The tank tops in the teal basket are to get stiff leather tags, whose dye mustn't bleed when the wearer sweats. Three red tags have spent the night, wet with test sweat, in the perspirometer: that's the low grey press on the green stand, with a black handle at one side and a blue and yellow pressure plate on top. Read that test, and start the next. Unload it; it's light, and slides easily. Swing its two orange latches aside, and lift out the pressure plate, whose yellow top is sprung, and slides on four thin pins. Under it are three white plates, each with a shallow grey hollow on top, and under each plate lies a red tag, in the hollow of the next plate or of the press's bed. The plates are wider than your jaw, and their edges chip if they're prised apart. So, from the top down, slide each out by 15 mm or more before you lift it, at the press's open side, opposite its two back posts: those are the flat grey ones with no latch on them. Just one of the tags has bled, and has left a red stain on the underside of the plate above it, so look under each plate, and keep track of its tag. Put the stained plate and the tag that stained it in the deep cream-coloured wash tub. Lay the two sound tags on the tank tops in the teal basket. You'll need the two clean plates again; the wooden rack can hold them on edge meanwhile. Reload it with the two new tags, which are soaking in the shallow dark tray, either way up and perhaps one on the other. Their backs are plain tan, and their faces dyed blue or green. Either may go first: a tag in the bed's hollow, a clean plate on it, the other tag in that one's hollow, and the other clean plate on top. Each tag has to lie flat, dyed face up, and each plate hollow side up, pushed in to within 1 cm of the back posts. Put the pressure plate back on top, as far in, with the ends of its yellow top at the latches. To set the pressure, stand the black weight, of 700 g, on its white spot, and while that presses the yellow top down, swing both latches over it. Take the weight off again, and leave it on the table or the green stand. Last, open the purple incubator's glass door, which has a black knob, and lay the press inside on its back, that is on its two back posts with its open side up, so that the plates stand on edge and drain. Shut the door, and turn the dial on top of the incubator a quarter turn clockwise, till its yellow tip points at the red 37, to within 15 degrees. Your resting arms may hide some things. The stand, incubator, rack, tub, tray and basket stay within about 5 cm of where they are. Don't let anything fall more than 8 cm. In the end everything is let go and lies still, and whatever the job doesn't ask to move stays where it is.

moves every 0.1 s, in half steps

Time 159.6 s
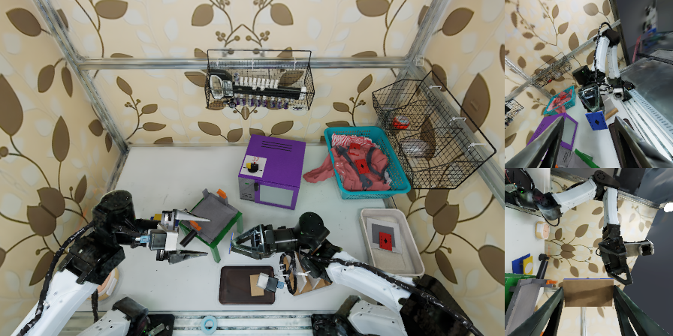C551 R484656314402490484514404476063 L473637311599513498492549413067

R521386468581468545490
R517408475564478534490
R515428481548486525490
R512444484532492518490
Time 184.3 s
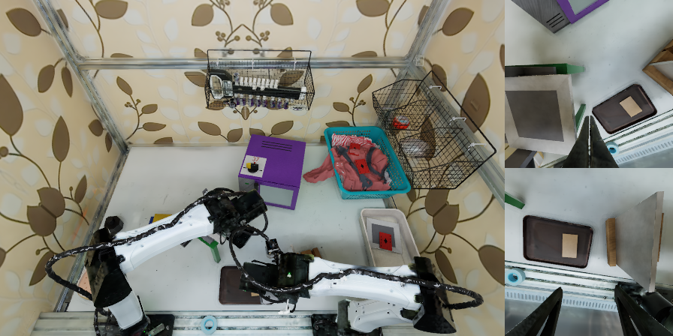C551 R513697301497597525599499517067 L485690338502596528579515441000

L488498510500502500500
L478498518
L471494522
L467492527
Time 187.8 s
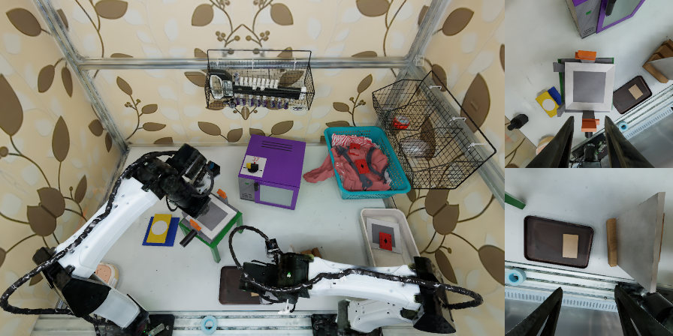C551 R512697302496597525599500516067 L460668347517596524580501440040

R443554529503506511500
R425584540502510510500
R423610549502512507500
R422616550502512507500
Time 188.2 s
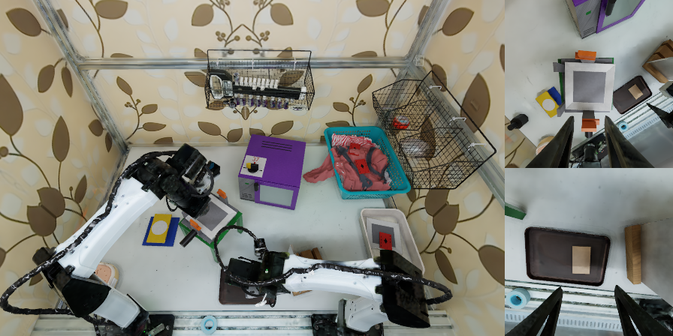C551 R503710307497597525599501511067 L460668347517596524580501440040

R444604538503510506500
R467590524502506504500
R491566510501502501500
R507548504501502499500
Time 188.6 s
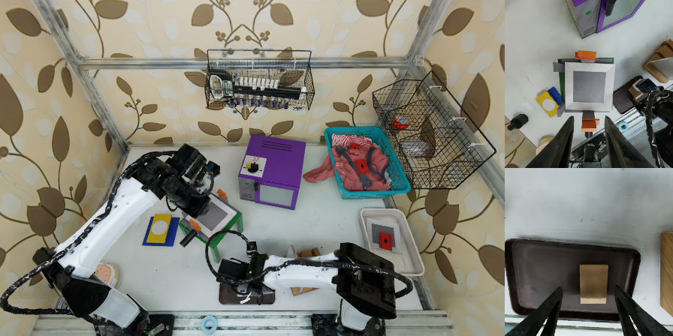C551 R497723311497597525600501508067 L460668347517596524580501440040

R513530501
R517520499500502494500
R517514499
R517514499
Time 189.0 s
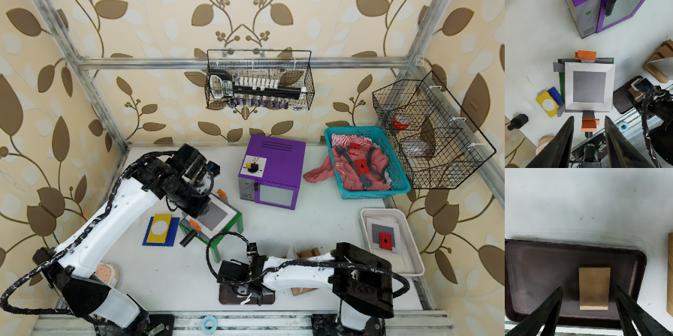C551 R497725311497597525600501508067 L460668347517596524580501440040

R514512499
R514510499
R514510499
R514510499
R511508500
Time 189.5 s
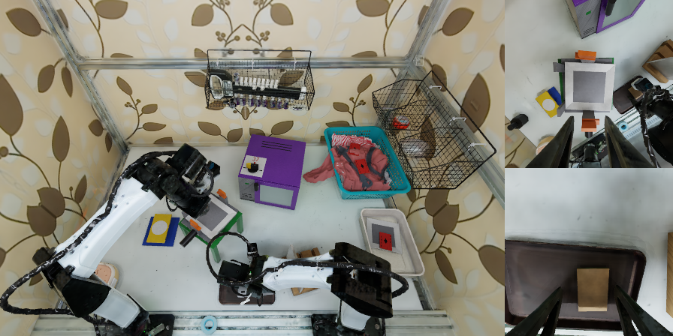C551 R498726311498597525600500507067 L460668347517596524580501440040

R508506500
R504504501
R504504501
R503502500
R504502501
R504502501
R503502500
R503502500
R503502500
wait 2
R503502500500500500481 L511490502507504487500
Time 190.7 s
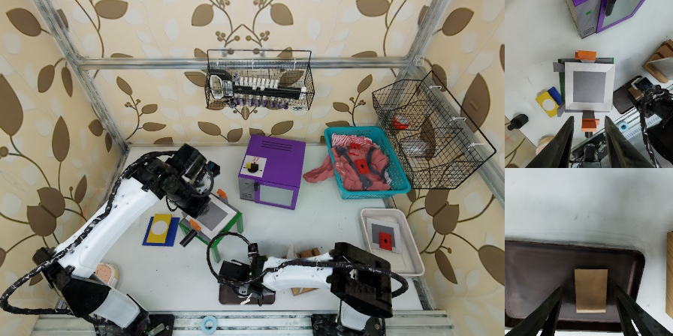C551 R498726311498597525600500507063 L460668347517596524580501440040

R503502500500500500481 L524480503514508472500
R507502498499498499467 L534460493530516446514
R510502495498498496477 L542438484545524424514
R508502494498498496488 L540422471554528411518
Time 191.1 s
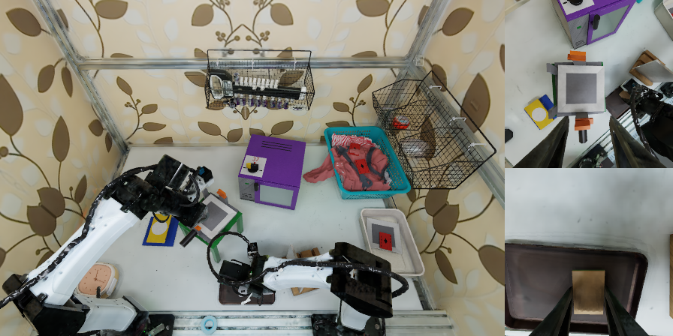C551 R498726311497597526600501507039 L460666342539586533576490436056

R510502495498498496488 L544408470560532405512
R518488492497498492488 L542406466560534405517
R526474489495498487490 L538408462560536405511
R528436487494498489490 L534410457558536412515
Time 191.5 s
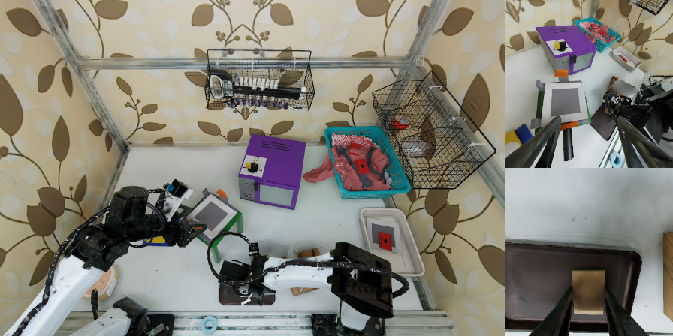C551 R499726311499597526600499507039 L461660335570556545565478427075

R518398486494498492490 L526408454557536417510
R469360496490496529490 L520408451555536428508
R424340503487496564490 L512412451552534434500
R406340511482496594490 L506420452548530444500
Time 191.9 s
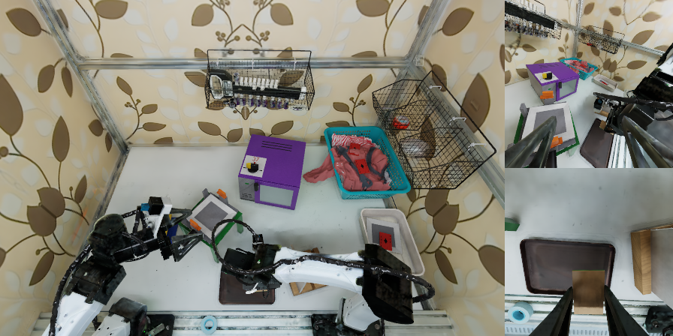C551 R501710311494598520600505505039 L462654328589512544546476414087

R394344515479494611490 L500426446546526450500
R390346516480490620490 L505430456543520458500
R390344516481488624490 L511438467539514463500
R396336516483484625490 L521462486525508479500
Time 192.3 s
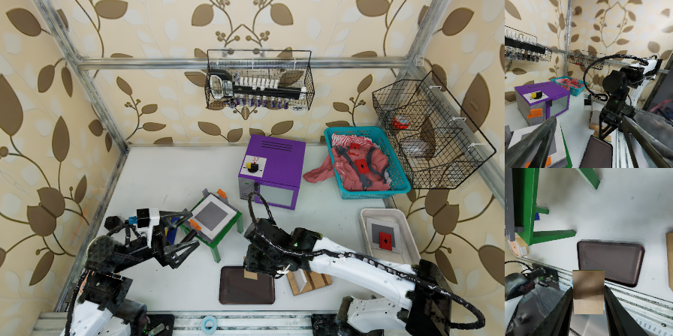C551 R494694316450586511586551495039 L463650323592488536534483408087

R400322517486482628490 L527484500511504491500
R407310518489482628490 L519490506504500496500
R417298516493480626490 L509494508503500497500
R431298516498480618490 L502490507
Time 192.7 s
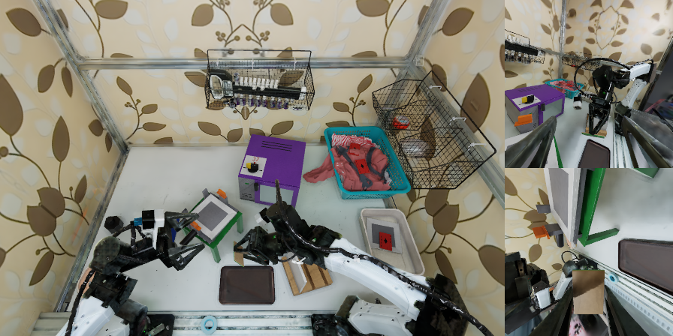C551 R486681321416554505552584484039 L466649322593486533530483406087

R444298514502480610490 L500490506
R455304510506480600490 L502494504
R464310507508480592490 L502494504
R472336504509480576490 L502496504
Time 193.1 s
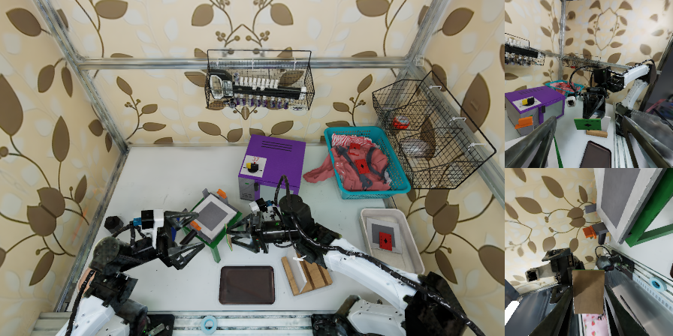C551 R481666327402519502518595476039 L466649322593485533530484406087

R482358499511482565490 L500496503
R488384492514484550490
R494406489516486539490
R497422486518488528490
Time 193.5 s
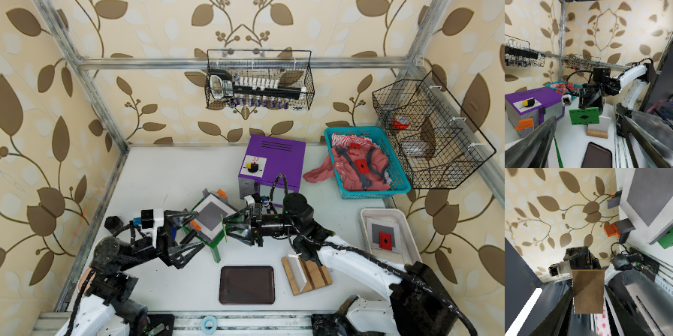C551 R478659329400504500504596472039 L466648322593484532530485406087

R498432485519490520490
R499436483521492519490
R499436483521492519490
R499436483521492519490
R499436483521492519490
R499438483521492519490
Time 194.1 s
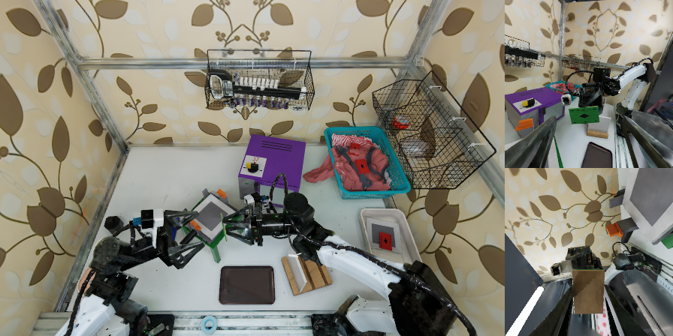C551 R478658329400503499503596473039 L466648322593484532530485406087

R498440485519492518490
R500446489518494516490
R501452493515496514490
R501462496512498511490
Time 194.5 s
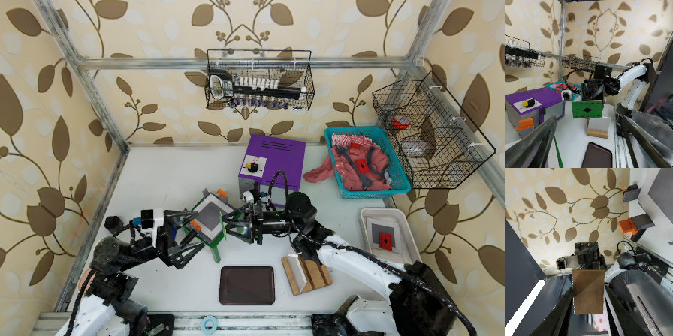C551 R478653328400497497498598478039 L466648322593484532530485406087

R500476497507500507490
R500492500
hold
R499504501
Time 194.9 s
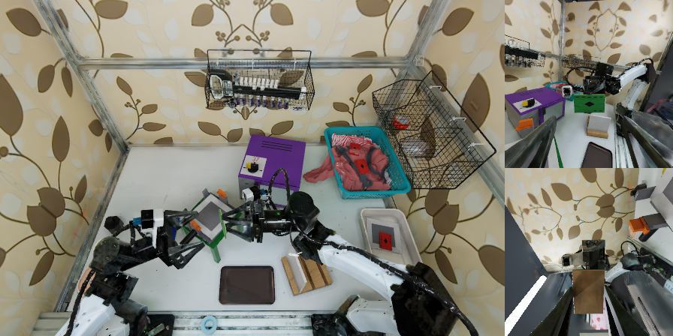C551 R479651327400495496495598481039 L466648322593484532530485406087

R499504501
R499504501
R500504500
R500504500
R500504500
R500504500
R499504499
R500504500
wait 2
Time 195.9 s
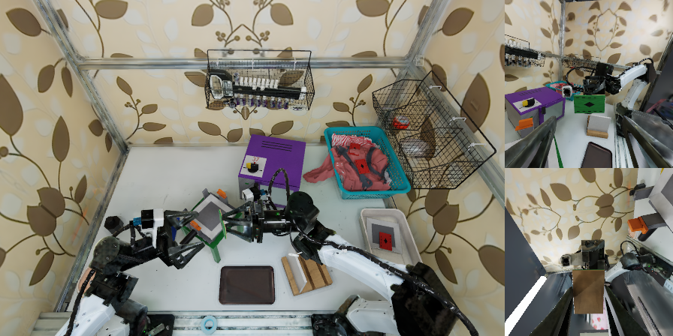C551 R479651327400495496496598481039 L466648322593484532530485406087

hold
L512496511504492496500
L524490522508486494500
L547494529508488491500
L561500537508486491500
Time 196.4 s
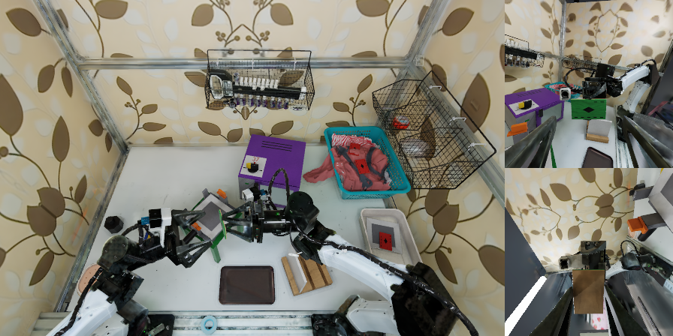C551 R479651327400495496496598481039 L472649324593483534531483406087

L554504530507490495500
L540500518506494497500
L516488509508496497500
L504480501510498495500
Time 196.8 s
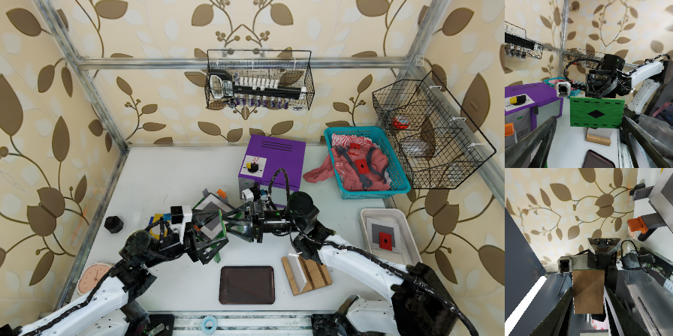C551 R479651327400495496496598481039 L479654327593487536533480408087

L501478499510500495500
L501480499510502495500
L503480497510502495500
L503482497508502497500
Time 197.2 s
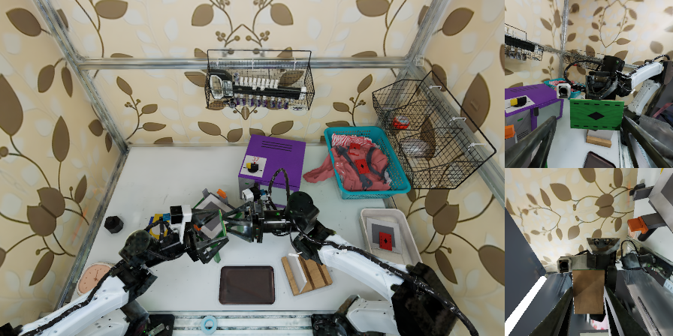C551 R479651327400495496496598481039 L479654327592486536533480408087

L501482496508502497500
L501482496508502497500
L501484496508502497500
L501486496507502498500
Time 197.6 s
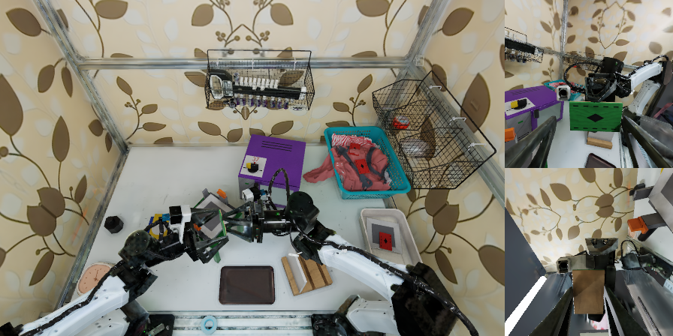C551 R479651327400495496496598481039 L479653327592484535533482407087

L501490499
L501492499
L501494499
hold
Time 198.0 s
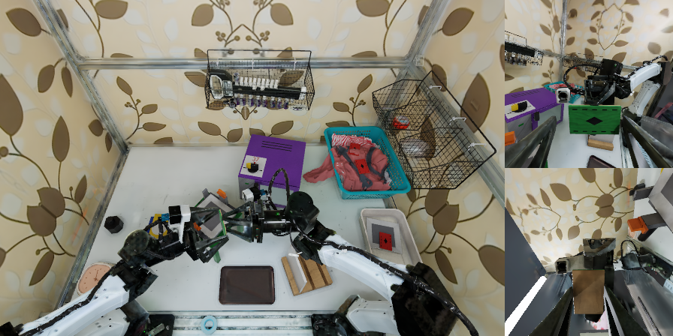C551 R479651327400495496496598481039 L479652327592483535532484407087

hold
L500500500497500500462
L500500500497500500462
L500502500497500500481
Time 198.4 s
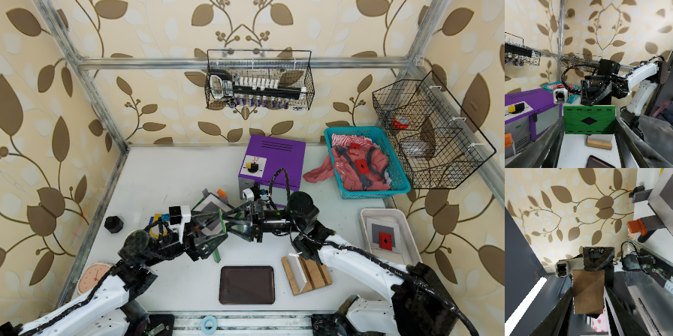C551 R479651328400495498496598481039 L479651326593483533531484406063

R498502496 L497502503497498500488
R498502496 L497502503497498500488
L497502503497498500488
hold
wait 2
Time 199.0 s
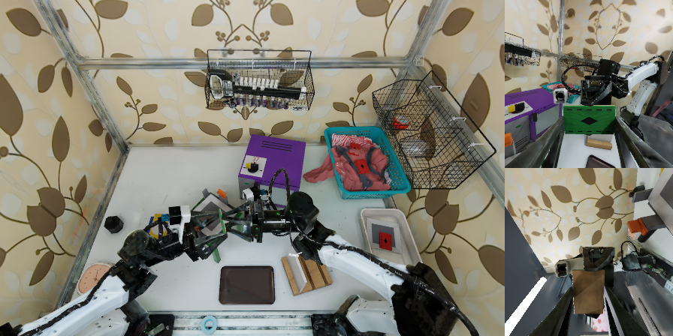C551 R479651328400495498496598481039 L479651326593483533531484406063

hold
hold
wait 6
R501500499500498500530
R501500499500498500530
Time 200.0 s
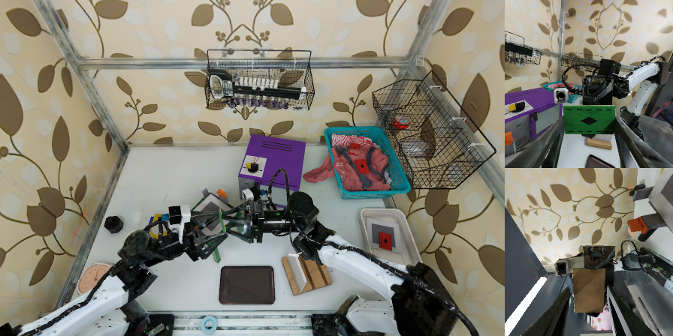C551 R479651327400495496496598481057 L479652327593484534532483407063

R500500500500500500521
R499502507 L503498497
R500502508 L503498494
R500502508 L503498494
R514506505497500497500 L490508491500504503490
R529510504498496496500 L478518485495506506490
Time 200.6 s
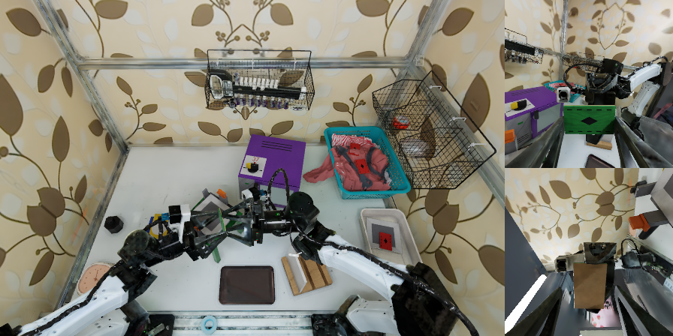C551 R479651327400495495496598481068 L478652327592484536533482407063

R564524507498494490500 L464534489484502518490
R594534510498494485500 L462554495472498531490
R586546500502498474494 L468562503465492541490
R563556487506500467494 L472558510462490547490
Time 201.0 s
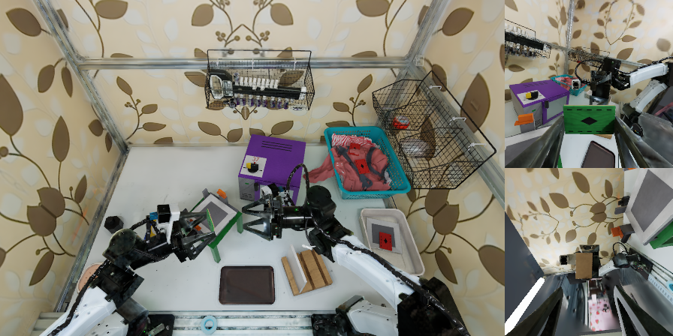C551 R492656332400502499503598481065 L471652327591495541539479410063

R541564473507500460491 L474560514461488551490
R536560473508500459494 L470568518457484556490
R537550474509500457492 L468572520456484563490
R541546476512500454495 L466576526455482570490
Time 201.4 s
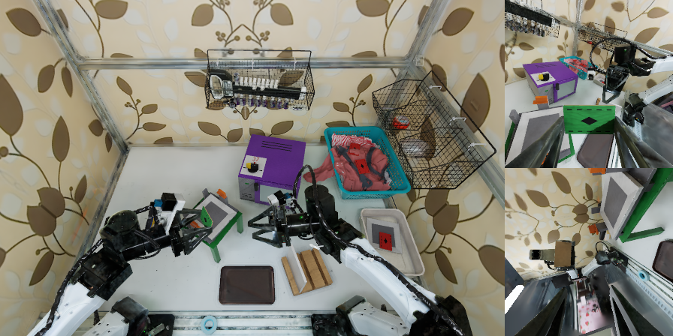C551 R496664328402521498521597485054 L468653330586523546551476417063

R547552472512500449492 L460578529454480580490
R554556471512498443494 L455578529453480584490
R565560467513494433490 L446574526450480590490
R575564466514492423493 L440568521449480591490
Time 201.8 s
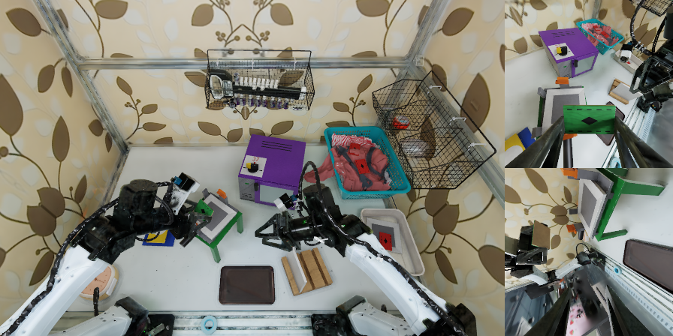C551 R502670325411546500545589493043 L464659340563563545569482430063

R589568465514486410488 L441564517447480590490
R602576463513482400491 L443560512447480587490
R610574463511476396490 L452550508455484573490
R613568462510474395494 L462546503460488561490
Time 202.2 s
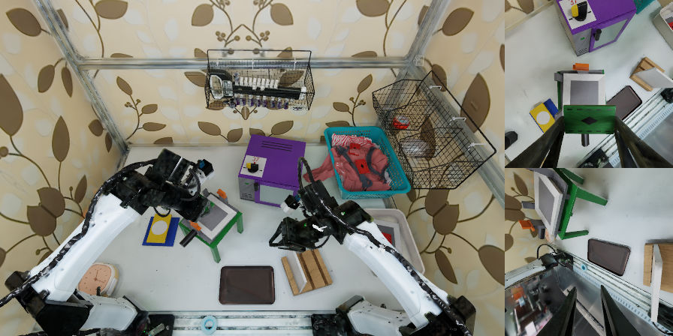C551 R513679323438579501579561505029 L461664347531589533579495438063

R612562467508474399500 L471538496471492544490
R609556470507474403500 L481524494479494529490
R595546476505476418500 L487516491487496518490
R581534479503478432500 L493510490492498509490
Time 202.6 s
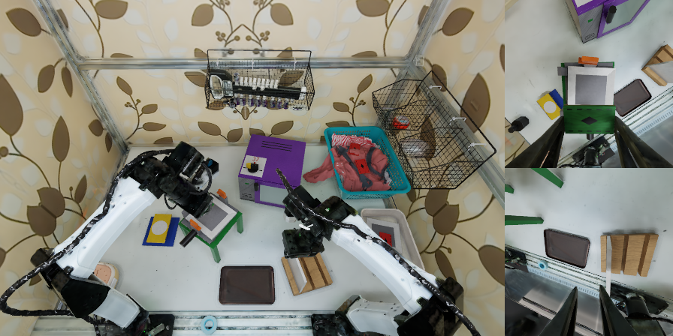C551 R524688320476597498595524519027 L460666349519595526580501441063

R556518483501484452500 L495510490493500505490
R538506486499488469500 L497510489493500505490
R525498488496494480500 L497510489493500505490
R521494489497496486500 L497510489493500505490
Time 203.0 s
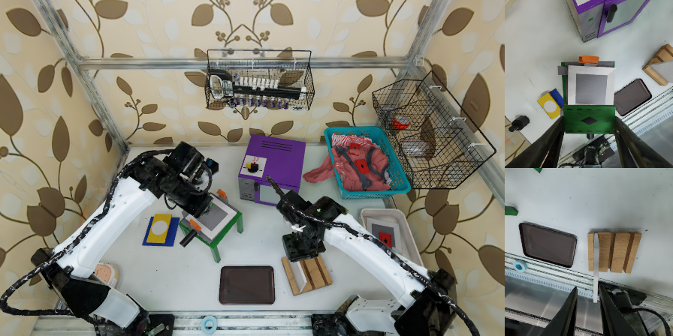C551 R528691319489599499596511524027 L460666349518595526581501441063

R518492489497498489500 L498510490493500505490
R516490488497498492500 L498510490494500503490
R516490488497498492500 L498508493494500503490
R514492488495498493500 L497506494
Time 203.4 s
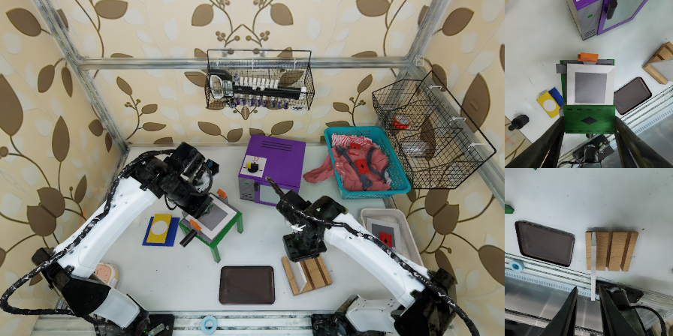C551 R529690319491600498596509525027 L460667348517595524580500441063

R509496490 L498506496
R505498494
R503500497
hold
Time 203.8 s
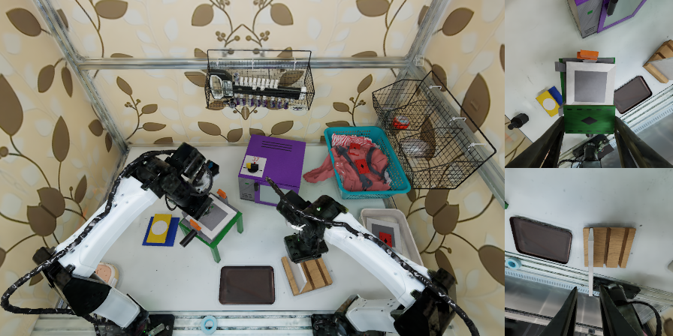C551 R530690318493600497597507525027 L459667348517596523581500441063

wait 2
L507510510501500499490
L515520522504500498490
L529554537
L540586551
